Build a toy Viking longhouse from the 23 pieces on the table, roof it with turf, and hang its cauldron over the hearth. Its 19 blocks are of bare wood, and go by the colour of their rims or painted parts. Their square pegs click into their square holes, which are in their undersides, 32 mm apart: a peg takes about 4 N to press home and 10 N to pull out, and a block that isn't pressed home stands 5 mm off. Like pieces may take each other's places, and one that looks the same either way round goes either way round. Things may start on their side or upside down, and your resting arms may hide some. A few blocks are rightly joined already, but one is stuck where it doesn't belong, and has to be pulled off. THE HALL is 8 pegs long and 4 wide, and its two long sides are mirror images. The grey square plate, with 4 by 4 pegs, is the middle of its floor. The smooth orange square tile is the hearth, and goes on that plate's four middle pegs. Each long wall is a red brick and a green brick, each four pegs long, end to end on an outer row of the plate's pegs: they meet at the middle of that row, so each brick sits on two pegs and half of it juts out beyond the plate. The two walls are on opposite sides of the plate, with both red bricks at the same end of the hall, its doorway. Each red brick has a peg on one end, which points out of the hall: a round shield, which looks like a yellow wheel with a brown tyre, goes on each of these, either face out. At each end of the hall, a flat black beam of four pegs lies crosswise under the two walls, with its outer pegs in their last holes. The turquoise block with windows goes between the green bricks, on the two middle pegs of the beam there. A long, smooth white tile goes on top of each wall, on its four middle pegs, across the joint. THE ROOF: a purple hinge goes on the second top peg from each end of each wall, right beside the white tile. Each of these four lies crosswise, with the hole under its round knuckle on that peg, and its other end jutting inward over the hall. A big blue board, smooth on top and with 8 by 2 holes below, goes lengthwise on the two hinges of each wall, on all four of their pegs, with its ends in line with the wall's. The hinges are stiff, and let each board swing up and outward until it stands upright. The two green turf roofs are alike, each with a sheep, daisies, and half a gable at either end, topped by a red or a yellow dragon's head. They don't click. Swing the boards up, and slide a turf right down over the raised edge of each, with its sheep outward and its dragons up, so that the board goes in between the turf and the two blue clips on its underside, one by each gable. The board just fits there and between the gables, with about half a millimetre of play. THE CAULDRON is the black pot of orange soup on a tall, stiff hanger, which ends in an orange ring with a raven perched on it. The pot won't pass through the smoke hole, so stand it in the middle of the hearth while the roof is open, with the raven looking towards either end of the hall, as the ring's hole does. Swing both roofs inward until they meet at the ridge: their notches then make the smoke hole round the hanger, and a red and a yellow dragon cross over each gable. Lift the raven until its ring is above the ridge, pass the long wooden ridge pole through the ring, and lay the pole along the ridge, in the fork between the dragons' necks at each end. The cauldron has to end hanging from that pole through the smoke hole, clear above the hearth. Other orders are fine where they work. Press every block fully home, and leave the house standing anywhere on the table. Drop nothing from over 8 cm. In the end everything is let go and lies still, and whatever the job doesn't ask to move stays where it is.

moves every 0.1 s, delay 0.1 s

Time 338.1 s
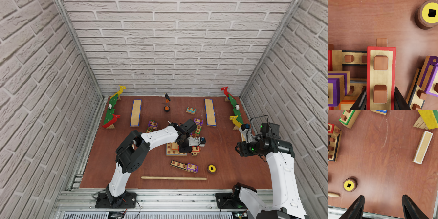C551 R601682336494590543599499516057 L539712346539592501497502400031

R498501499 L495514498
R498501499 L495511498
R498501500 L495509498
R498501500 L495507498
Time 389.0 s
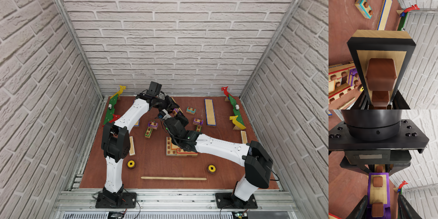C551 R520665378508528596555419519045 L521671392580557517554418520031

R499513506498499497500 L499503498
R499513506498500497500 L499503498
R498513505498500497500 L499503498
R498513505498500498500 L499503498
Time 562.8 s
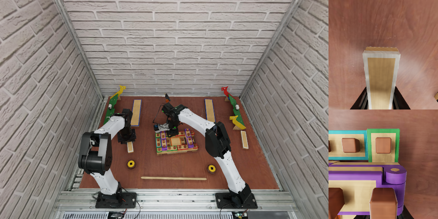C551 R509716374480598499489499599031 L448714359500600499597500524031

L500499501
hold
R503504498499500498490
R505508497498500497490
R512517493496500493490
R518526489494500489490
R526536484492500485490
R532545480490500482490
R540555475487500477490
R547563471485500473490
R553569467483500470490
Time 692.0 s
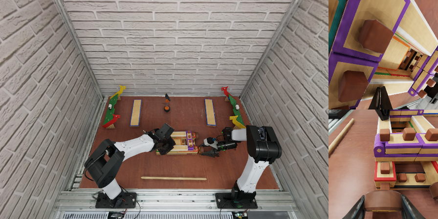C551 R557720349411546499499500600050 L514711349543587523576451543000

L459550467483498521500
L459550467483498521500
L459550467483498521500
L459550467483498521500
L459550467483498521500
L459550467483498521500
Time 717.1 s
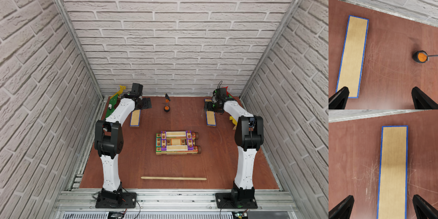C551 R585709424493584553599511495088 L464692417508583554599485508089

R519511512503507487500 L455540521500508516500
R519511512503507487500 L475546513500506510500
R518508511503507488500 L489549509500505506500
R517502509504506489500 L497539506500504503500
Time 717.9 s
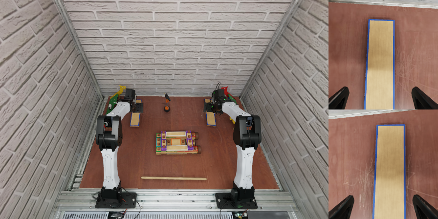C551 R586713426499584554600506493088 L449710425499583555600500501089

R514494504502505493500 L497509499
R513494504502504493500 L497510498
R514494503502504493500 L497511497
R514494503502504493500 L497511497
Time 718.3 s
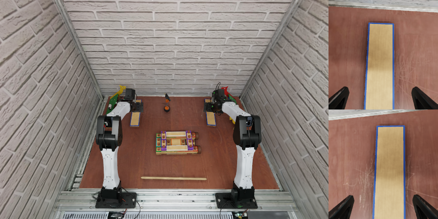C551 R586713426499584554600506493088 L449710426500582557600500501089

R513494503502505493500 L497511497
R513495503502505493500 L497511496
R513494503502504493500 L497510497
R514495503502504493500 L497510496
R513495503502504493500 L497510496
R513495503502504493500 L497511496
R513494503502504493500 L497510496
R513495503502504493500 L497511496
R513495503502504493500 L497511496
R513495503502505493500 L497511496
R513495503502505493500 L497511496
R514494503502504493500 L497511496
R513494503502504493500 L497510496
R513494503502504493500 L498507497
R513495503502504493500 L499503499
R513494503502504493500
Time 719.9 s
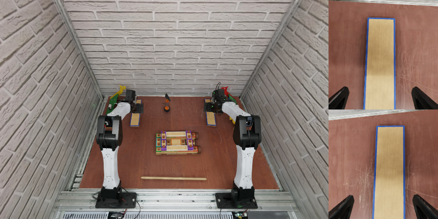C551 R586713426499584554600506493088 L449713425499583555600501500089

R513495503502504493500
R513495503502504493500
R513495503502504493500
R513495503502504493500
R514500505502505493500 L500505502
R513505507502504493500 L499510504
R511513509502504494500 L499516507
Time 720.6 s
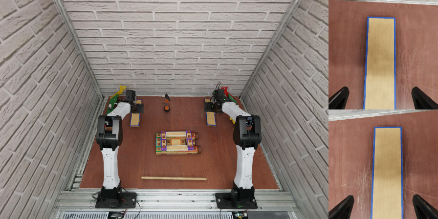C551 R588713427501583555600504492088 L449714425499584555600501500089

R510520510501503495500 L499518510
R509520509501503495500 L499515511
R508514508501503495500 L499507511504500499500
R508508509502502496500 L499501512505500499500
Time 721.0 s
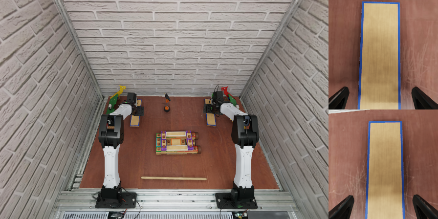C551 R588720428503584554600502491088 L449722425499586552600501500089

R508504509503502496500 L499498512505500499500
R507504509503502496500 L499502510503500499500
R507504508502502496500 L498505508
R507505507502502496500 L498504508
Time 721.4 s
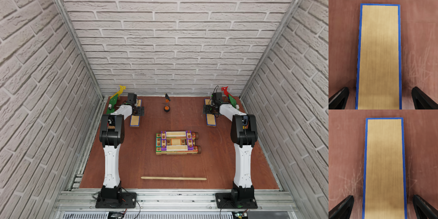C551 R589723429504584555600502490088 L449724427499585553600501500089

R507504507502502497500 L498499509503499499500
R507503507502502497500 L499498509503500499500
R507501506502502497500 L499498508
R507499505501502497500 L499498506
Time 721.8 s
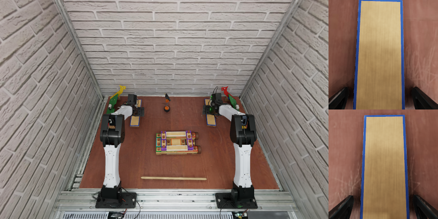C551 R589725430504583555600502490088 L449726428499584554600501500089

R507498505501502497500 L499498505
R507497505501502497500 L499498504
R507498503501502497500 L499498504
R508499502501502497500 L499498504
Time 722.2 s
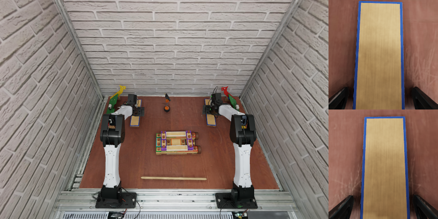C551 R589725431504583556600502490088 L449726428499584554600501500089

R508500502501502497500 L499498504
R507499502501502497500 L499498503
R507500502500502497500 L499498502
R508500501500502497500 L500498502
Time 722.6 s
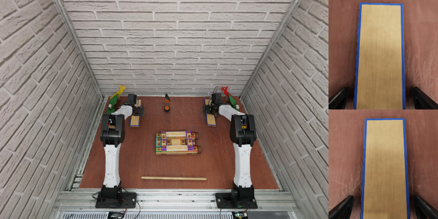C551 R589724431504583556600502490088 L449726429499584555600501500089

R508500501500502497500 L500498502501500500460
R507500501500502497500 L500498502501500500460
R508500501500502497500 L500498501501500500460
R507500501500502497500 L500498501501500500460
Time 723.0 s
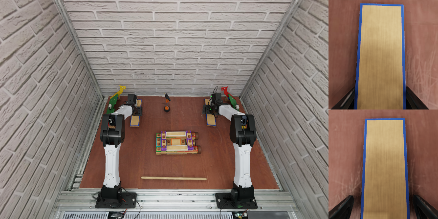C551 R589724431504583556600502490088 L449726429499584555600501500063

R508500501500502497500 L501498501501500500460
R508500501500502497500 L501498501501500500460
R508500501500502497500 L500498501
R508500501500502497500
R508500501500502497500 L501498501
R507500501500502497500 L501498501
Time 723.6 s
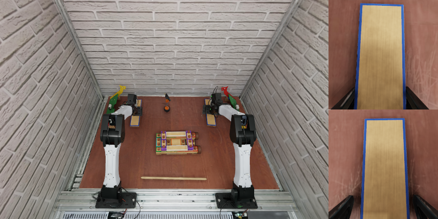C551 R589724431505583556599501490088 L449726429499584555600501500063

R505500501500501497500 L501498501
R504500501
R503499501 L500498501
R503499501 L501498501
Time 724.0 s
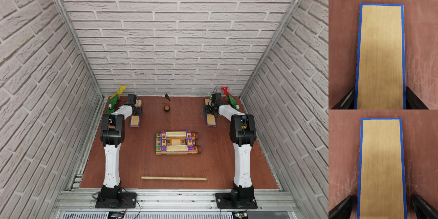C551 R590725431507583556599499489088 L449726429499584555600501500063

R502499501
R502499501 L501498501
R502499501
R503499501
R502499501
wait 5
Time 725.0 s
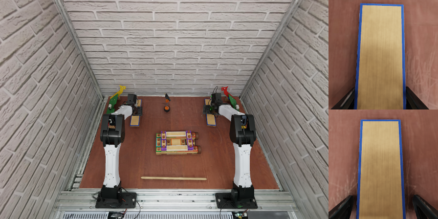C551 R590724431507582556599499489089 L449726429499583555600501500063

hold
hold
R500500500500500500460 L499496499
R500500500500500500460 L499492499
R500500500500500500460 L499483499
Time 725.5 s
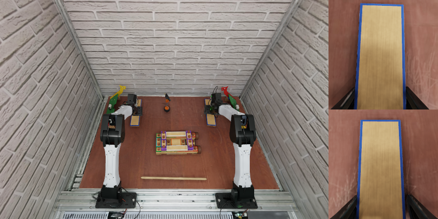C551 R590724432507582556599499489067 L449726429499583555600501500063

R500501500500500500460 L500473499
R500501500500500500460 L501457498
R500500500500500500460 L502442498
L508425489504502500490
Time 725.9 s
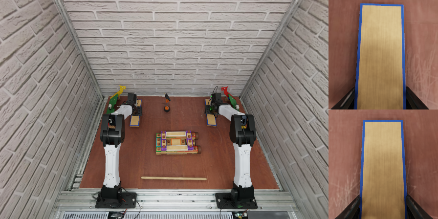C551 R590724432507582556599499489063 L449725428499585553600501500063

L513411482507504500490
L521405466510506499490
L529411452510509500490
L532427438508511500490
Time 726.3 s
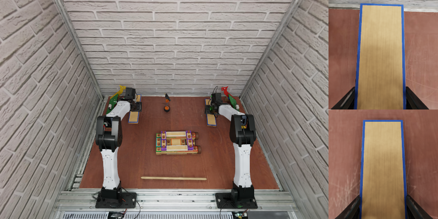C551 R590724432507582556599499489063 L451704422500582557600501498063

L531438434508512500490
L535455437506517501490
L541465443505522501490
L557480453501532503490
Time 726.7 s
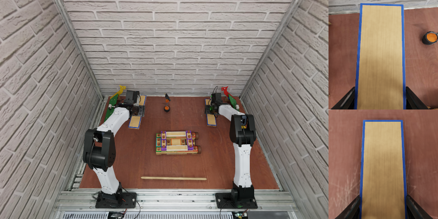C551 R590724432507582556599499489063 L461689402507579561599503485063

L569493457497540504490
L577501457495546504490
L578505452494549504490
L576505448494551503490
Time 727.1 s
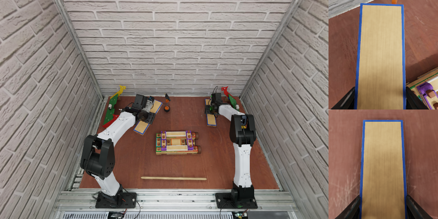C551 R590724432507582556599499489063 L481688390525581553586507450063

L575506445494552502490
L572504440495553501490
L569501436495553499490
L561500435496550497490
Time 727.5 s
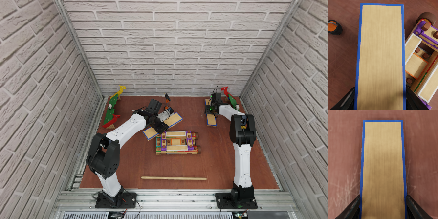C551 R590724432507582556599499489063 L504693374542585531551506414063

L553501437496547496490
L537505450496536495490
L526509463496526495490
L515508477497516495490
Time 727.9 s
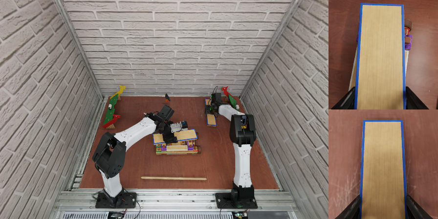C551 R590724432507582556599499489063 L519696358551586509512503401063

L508510485497510496490
L506508488496506497490
L506504490496505497490
L506500491497504496490
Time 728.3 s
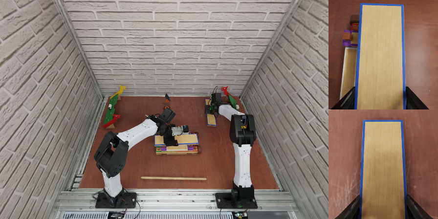C551 R590724432507582556599499489063 L520699355552586505505503400063

L506498490497504496490
L505498490496504497490
L505496490496504497490
L505496490496504497490
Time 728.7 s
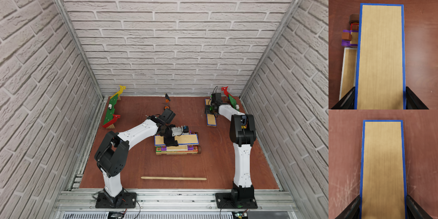C551 R590724432507582556599499489063 L520700356552585505504504400063

L505496490496504497490
L505496490496504497490
L505496490496503497490
L505496490496503497490
L505496490496503497490
L505496490496503497490
L505496490496503497490
L505496490496503497490
L505496491496503497490
L503497492497502498490
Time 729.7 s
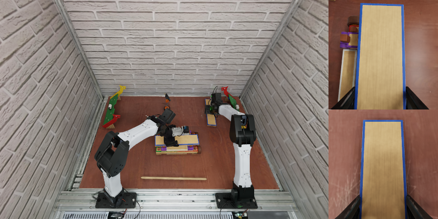C551 R590724432507582556599499489063 L521700355553585504503503400063

L501498495
L500499497
L500499497
L500499497
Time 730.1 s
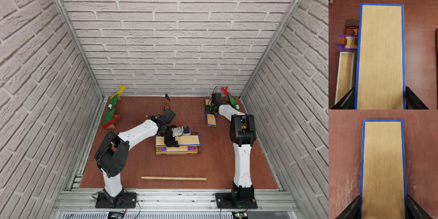C551 R590724432507582556599499489063 L521700354554584502502501400063

L499499497
L499499497
L499499498
L499499498
L499499498
L499499498
R500497500 L499499498
R500493500 L499500498
R500482500 L500502498
R500471500 L500503499
R500472500 L500503499
R500466501 L500504499
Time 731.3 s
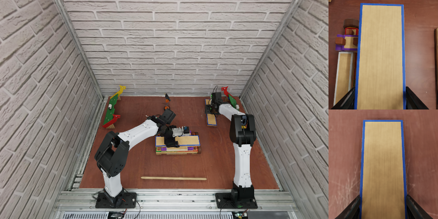C551 R590723431507584554599498489063 L521700353554584501501501400063

R500462501 L500504499
R500457503503500500490 L500504499
R500453505505500501490 L501504500
R500456505506500501490 L501503501
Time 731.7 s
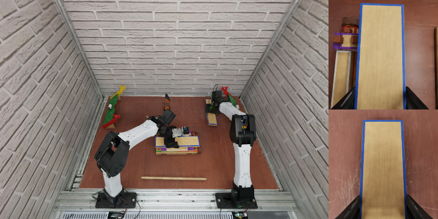C551 R590720430507585552599498489063 L521701353554584501501500400063

R500460502505500501490 L502503501
R499459502505500501490 L502504501
R499455504507500501490 L501504500
R498452506508500501490 L501505500
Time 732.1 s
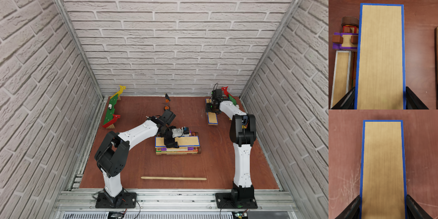C551 R590719430508586550599497489063 L521701353554584501501500400063

R498454505508500501490 L501505500
R499456505508500501490 L502504501
R499457506508500501490 L502505501
R499458506508500501490 L502505501
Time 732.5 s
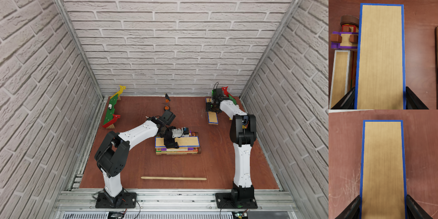C551 R590717430508586550599497489063 L521701353554584501501500400063

R499459506508500501490 L502505501
R499460506508500501490 L502505501
R499461506508500501490 L502504501
R499460506508500501490 L501504500
R499460506508500501490 L501504500
R499460506508500501490 L501504500
R499461506508500501490 L501504500
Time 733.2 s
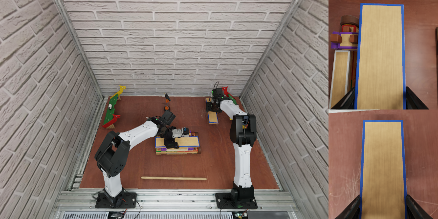C551 R590717430508587550599497489063 L521702353554584501501500400063

R499461506508500501490 L502503500
R498463507508500501490 L502503500
R499468506507500501490 L502503501
R499472504506500501490 L501503501
